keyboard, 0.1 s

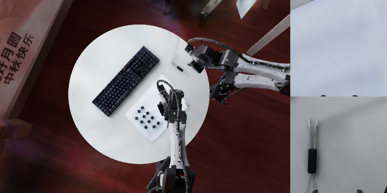R 250 944 292, -36 89 28, 62 0 78, 38. L 105 968 77, -14 93 33, 91 -2 42, 27. Camera 1031, 0 99 11, 100 0 0

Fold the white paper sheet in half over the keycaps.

L> d10 f2 w10 q1
